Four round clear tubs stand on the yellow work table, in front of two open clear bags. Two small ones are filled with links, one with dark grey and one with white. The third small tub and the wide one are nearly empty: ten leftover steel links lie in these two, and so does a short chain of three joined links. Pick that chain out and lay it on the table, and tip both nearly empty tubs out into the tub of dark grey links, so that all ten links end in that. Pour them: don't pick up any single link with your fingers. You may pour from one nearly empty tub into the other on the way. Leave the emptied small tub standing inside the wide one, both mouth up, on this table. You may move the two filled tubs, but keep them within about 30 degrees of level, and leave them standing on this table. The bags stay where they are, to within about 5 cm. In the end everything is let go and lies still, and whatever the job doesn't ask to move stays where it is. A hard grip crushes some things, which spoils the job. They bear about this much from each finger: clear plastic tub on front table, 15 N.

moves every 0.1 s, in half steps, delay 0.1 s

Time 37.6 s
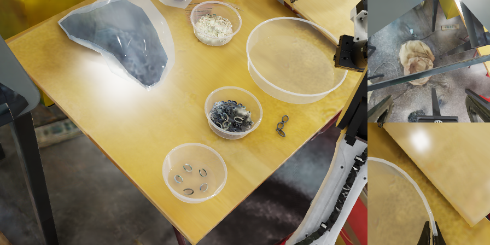C556 R609703436485581557598518501012 L429634328484589543594500533093

R500498500500500500535
R502498501501500498521
R504496505
R504496505
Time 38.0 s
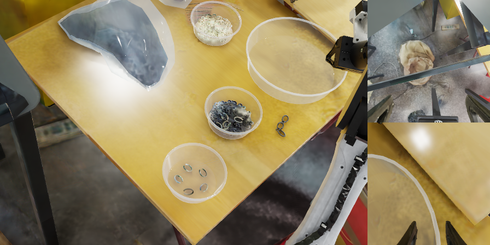C556 R608704435484581556598519500040 L429634328484589543594500533093

R504496505
R504484505
R504472505
R504446505
R504422505
R494396494
R483382481500498500500
R449400444498490499500
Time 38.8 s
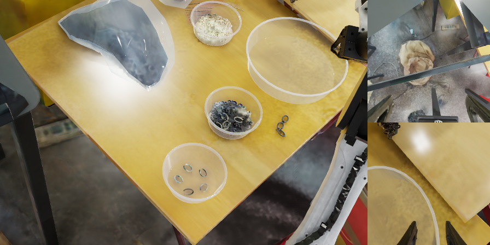C556 R608696436484581556598519500040 L429634328484589543594500533093

R425408421499484497500
R401428403500478496500
R391444409503474495500
R391462416506472494500
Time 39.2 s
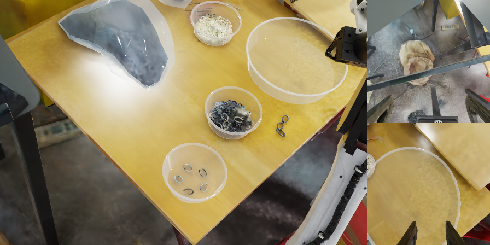C556 R596687421479584550598520506040 L429634328484589543594500533093

R396470416508472493500
R400470416508472493500
R402466417511472492500
R400464421511472492500
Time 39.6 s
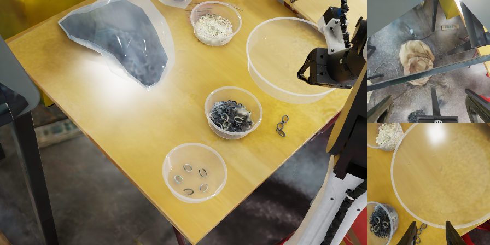C556 R580687405474585545596521517040 L429634328484589543594500533093

R398470417510474494500
R400474413507474495500
R401478412505474496500
R402480410505474496500
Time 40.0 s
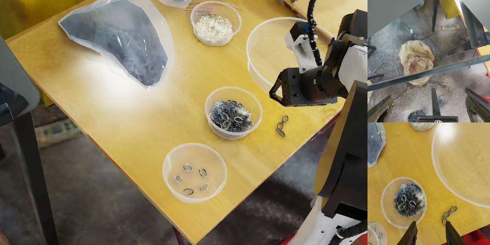C556 R563685391469585542593520530040 L429634328484589543594500533093

R402486406502476497500
R404502402500476496500
R410518403497480496500
R429536419497484496500
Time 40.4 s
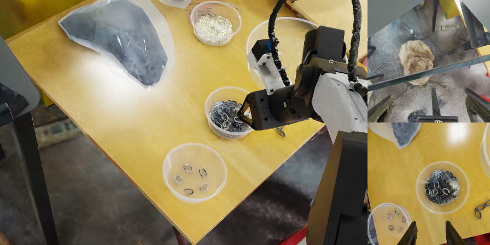C556 R546684376463585537588519544040 L429634328484589543594500533093

R448546438500490496500
R470540464503496495500
R481528480505498496500
R492508498509500496500
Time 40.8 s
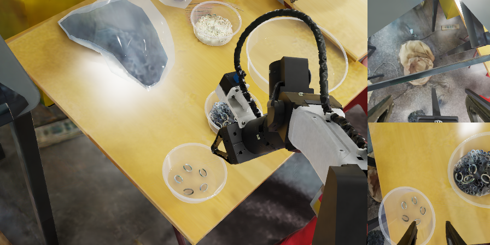C556 R538693366461587531585521549040 L429634328484589543594500533093

R500496504509502496500
R503492504508502498500
R502492501506502497500
R502494501506502497500
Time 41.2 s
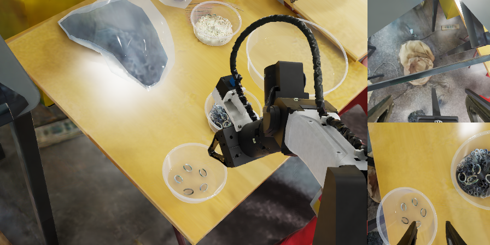C556 R538693367461586532585520549040 L429634328484589543594500533093

R503494499506502497500
R501496498
hold
hold
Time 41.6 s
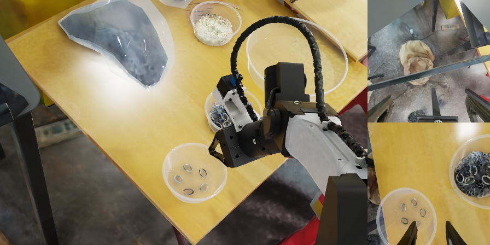C556 R538692367462586535585518549040 L429634328484589543594500533093

hold
hold
hold
R497508501
R496516500
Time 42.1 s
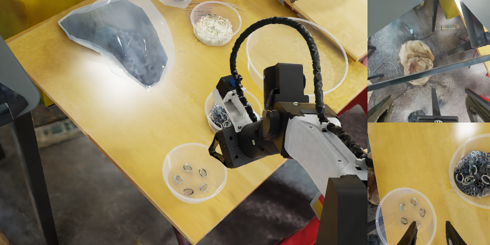C556 R538693367463586535586517549040 L429634328484589543594500533093

R493532501
R492544502
R494550503
R495546504
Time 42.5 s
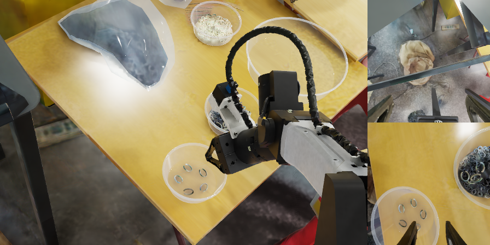C556 R537698365463586534585518549040 L429634328484589543594500533093

R498534508
R497526510
R497522510
R496520507
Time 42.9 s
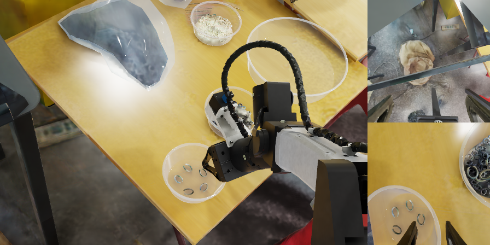C556 R536703365463586535585517549040 L429634328484589543594500533093

R499516506
R500510504
R501506503
R500506500
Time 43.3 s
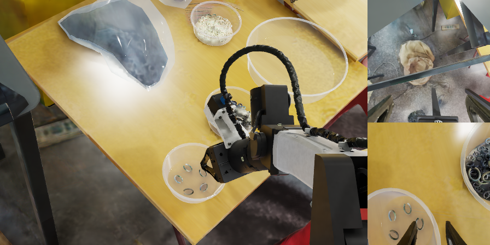C556 R536704366463586536585517549040 L429634328484589543594500533093

R501508498
R501508498
R501508498
R501504498
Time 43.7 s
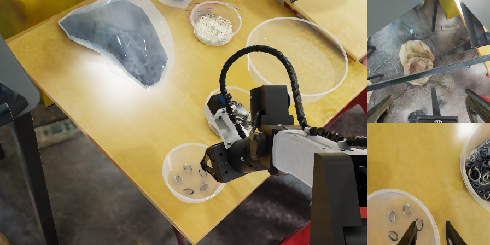C556 R536705366463586535585517549040 L429634328484589543594500533093

hold
hold
hold
R500500500500500500468
R500500500500500500468
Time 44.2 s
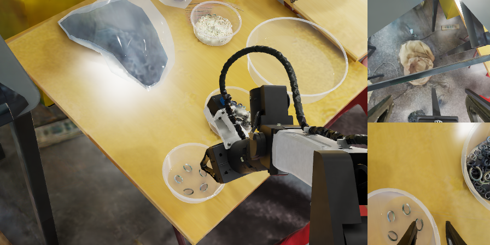C556 R536705366463586535585517549025 L429634328484589543594500533093

R500500500500500500483
hold
hold
hold
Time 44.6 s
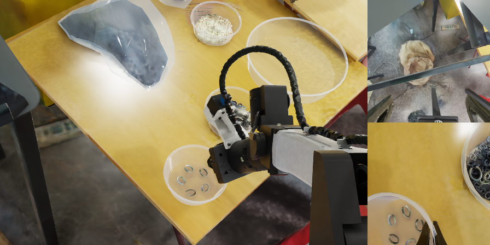C556 R536705366463586535585517549007 L429634328484589543594500533093

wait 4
R500486500
R500474500
R500446500
R500420504
R500398509
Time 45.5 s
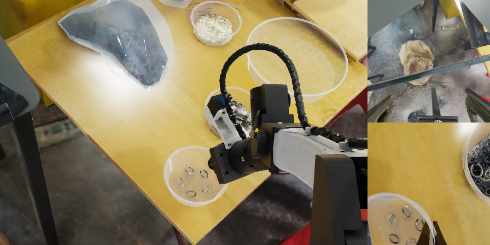C556 R536701366463586534585517549007 L429634328484589543594500533093

R501396503
R519408515498496492500
R534418533497492485500
R557438562501486473500
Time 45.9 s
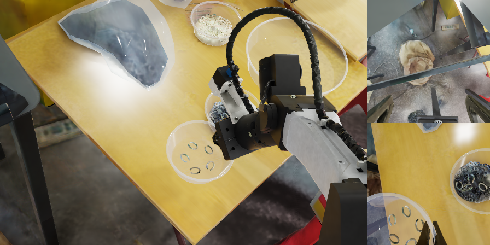C556 R538683373465586538585513550007 L429634328484589543594500533093

R570460579505482464500
R576474584508478454500
R578472590513476448500
R578464597519474442500
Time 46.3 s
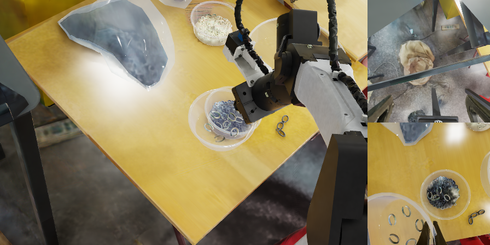C556 R548680386477589538583497556007 L429634328484589543594500533093

R581458601523476439500
R578460597525478436500
R575462595527478435500
R567466588529482441500
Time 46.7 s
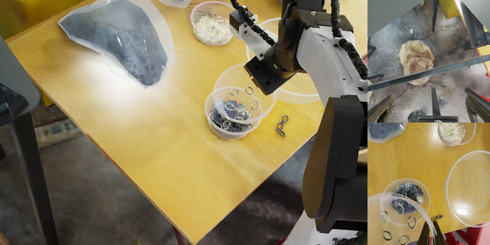C556 R558676400497589546571469563007 L429634328484589543594500533093

R560466585530484446500
R548466570527486456500
R537466560525490464500
R526468544518494476500
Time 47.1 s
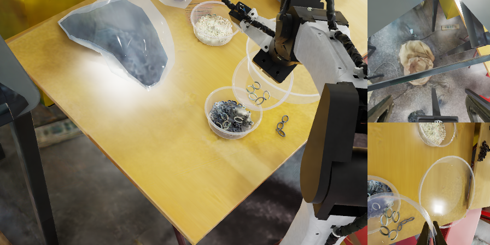C556 R564675409511583555558450564007 L429634328484589543594500533093

R517474530513496485500
R512480520509498492500
R508480518508498493500
R507482516507498495500
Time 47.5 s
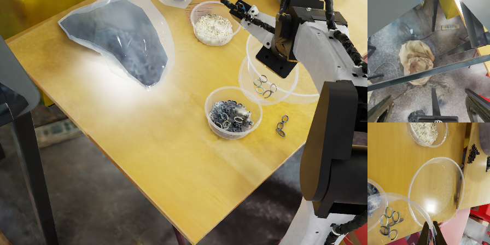C556 R566674411514580558554445563007 L429634328484589543594500533093

R506484515506500494500
R505484512505500496500
R503486511
R503490506
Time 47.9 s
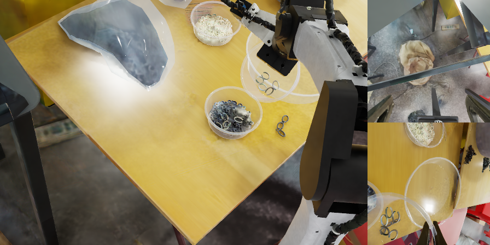C556 R566672413516579559553443562007 L429634328484589543594500533093

R501496503
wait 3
R502496501505500496500
R503490504509502489500
R500484500514504480500
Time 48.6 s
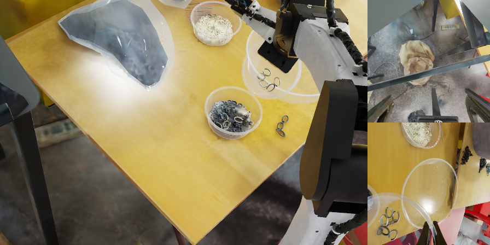C556 R567671414519577561552439560007 L429634328484589543594500533093

R494484494517504473500
R483478486522502464500
R482462483531502458500
R479456484536504456500
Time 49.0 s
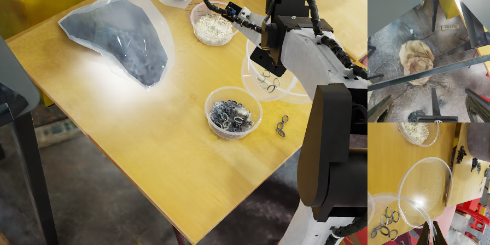C556 R564672413528570565542430557007 L429634328484589543594500533093

R479458484537504454500
R482466483535506458500
R485472482533506461500
R487470483531506465500
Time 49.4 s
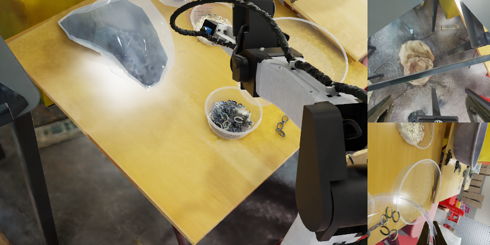C556 R558672409541553574522415548007 L429634328484589543594500533093

R488468484529506468500
R489464487529504473500
R490464485528504475500
R489470482527504476500
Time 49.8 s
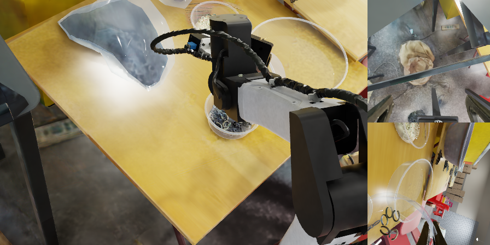C556 R555671408546540579510409541007 L429634328484589543594500533093

R487472481525506475500
R487476483525506475500
R487482483523506476500
R487490481521506475500
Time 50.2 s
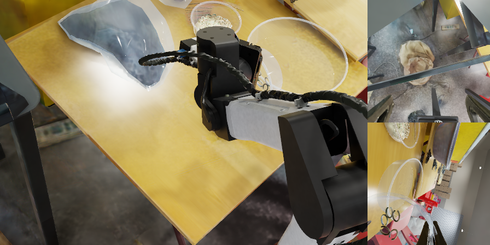C556 R552669407550526582499405531007 L429634328484589543594500533093

R488490480521504475500
R487490479520504477500
R488490477520504477500
R488496480515504481500
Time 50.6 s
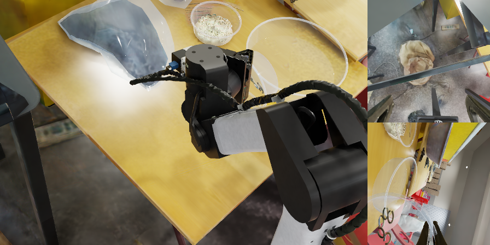C556 R549670405553514584486404525007 L429634328484589543594500533093

R490502481511502485500
R497498485507502492500
R500496484506502497500
R502496488
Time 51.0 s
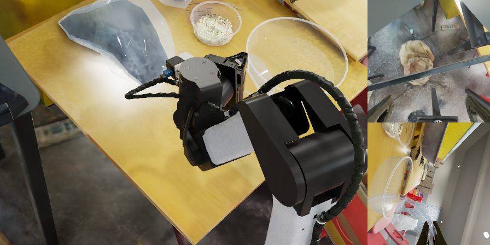C556 R548670404553508584481404521007 L429634328484589543594500533093

R501502487
R501506487
R501508487
R501508489
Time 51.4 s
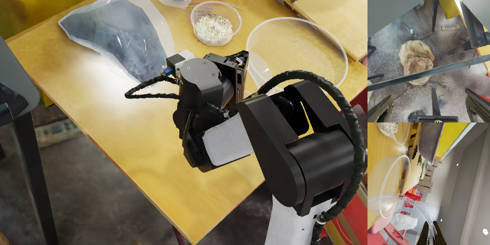C556 R548670403554507584480404520007 L429634328484589543594500533093

R500504496
hold
hold
hold
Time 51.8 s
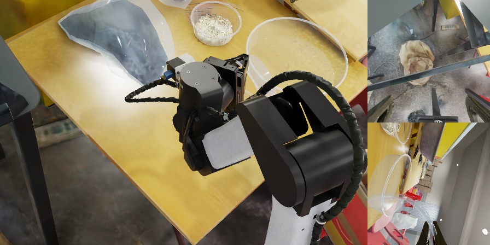C556 R548670402554507584480404520007 L429634328484589543594500533093

hold
R504512500487498507500
R508524502477496512500
R519516506465496529500
R525498512464496544500
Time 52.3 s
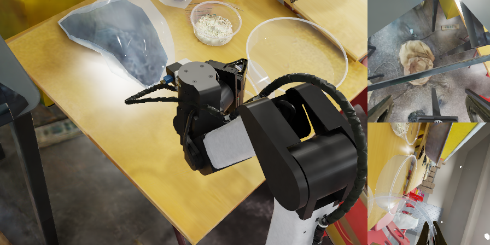C556 R548673402553516583483406529007 L429634328484589543594500533093

R539480517460500562500
R543486513452500574500
R547502510445504581500
R547512506443506585500
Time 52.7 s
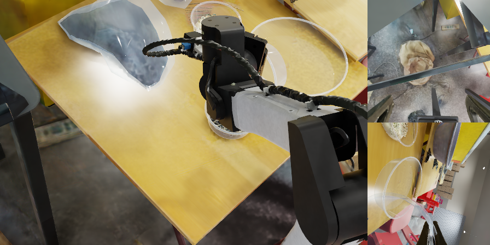C556 R557664409547541578513409540007 L429634328484589543594500533093

R547524506445516586500
R547536510447526585500
R546552512449532586500
R543554508455536587500
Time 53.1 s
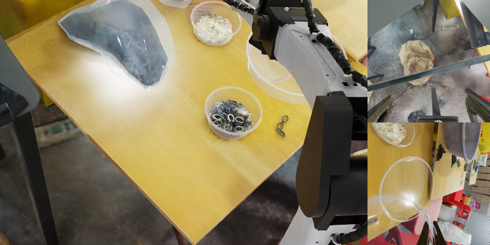C556 R568662418534569564550429550007 L429634328484589543594500533093

R543552508462540589500
R541548512468542590500
R541550516475544589500
R539552517479546589500
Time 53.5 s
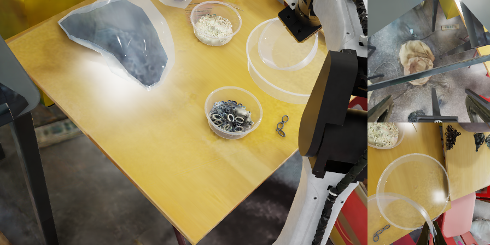C556 R581669425517586549582460542007 L429634328484589543594500533093

R539550520487548589500
R539546529494552588500
R544546536502552582500
R548546545508552576500
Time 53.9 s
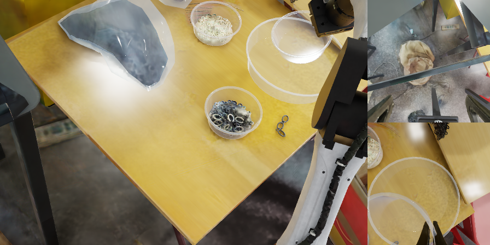C556 R592678432497589546598494518007 L429634328484589543594500533093

R530560533508538555500
R515568527507524536500
R499568511506510522500
R489570508503502515500
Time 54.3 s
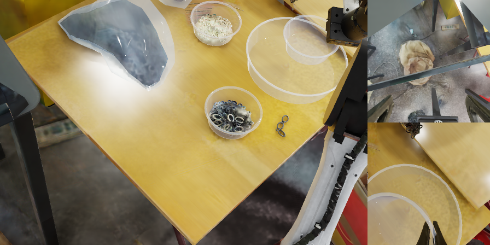C556 R598691435489587549599512501007 L429634328484589543594500533093

R489564503502500513500
R490552501501500510500
R490540501501502510500
R491532500501502510500
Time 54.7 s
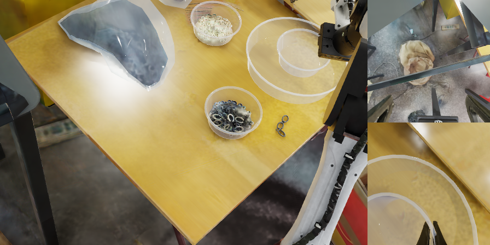C556 R598700435489587549599513500007 L429634328484589543594500533093

R491528500499500511500
R489526496499500511500
R489520496499500511500
R490512494499500511500
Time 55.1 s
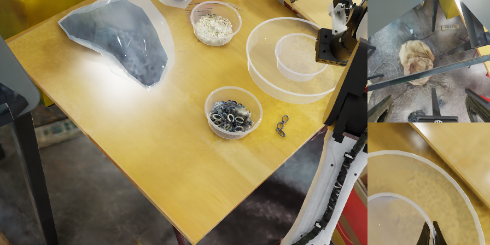C556 R598703435489587549599513500007 L429634328484589543594500533093

R489506496499500511500
R490504494499500511500
R490504494497500510500
R488506493496500511500
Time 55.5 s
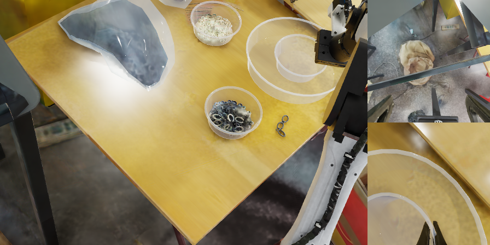C556 R598703435488586550599513500007 L429634328484589543594500533093

R491506492497500510500
R493506492496500507500
R497502494
R498502495
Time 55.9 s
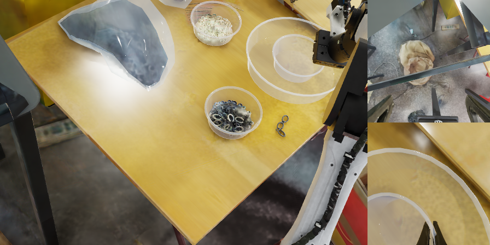C556 R596703435485586549599517500007 L429634328484589543594500533093

hold
hold
hold
hold
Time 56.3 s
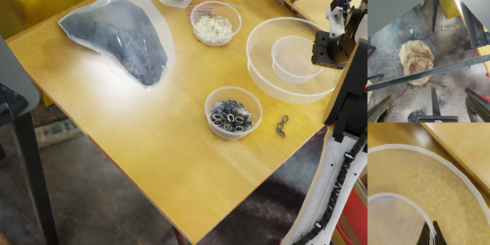C556 R596704434484587548598518500007 L429634328484589543594500533093

R503498502
R503498502
R503498502
R501496503
R501496503
R501496503
R503496502500500500520
R503496502500500500520
R502498501500500500512
R497502498
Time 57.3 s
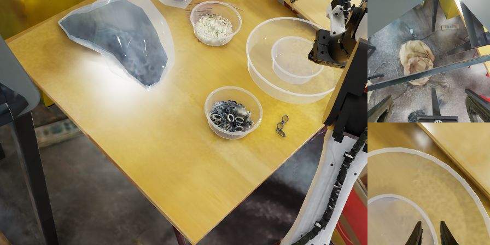C556 R596703435485586548598517500026 L429634328484589543594500533093

R497504496
R499504497
R500492496
R499482497
R498454499
R499426502
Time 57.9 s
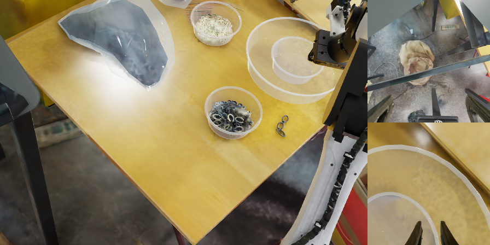C556 R596701434484587547598518500026 L429634328484589543594500533093

R498398492503500499540
R493382475503500499540
R488380461500500500540
R486368455504500497528
